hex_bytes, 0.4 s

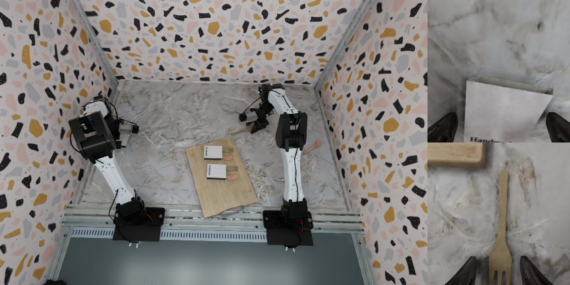R 203 945 632, -39 90 -19, -35 5 93, 49. L -443 945 559, 0 100 -1, 11 -1 -99, 91. Camera 960, 1 87 50, 100 -2 0

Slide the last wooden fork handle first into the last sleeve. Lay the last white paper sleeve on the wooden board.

80080080080080080074A7FC8018058047FD80F011
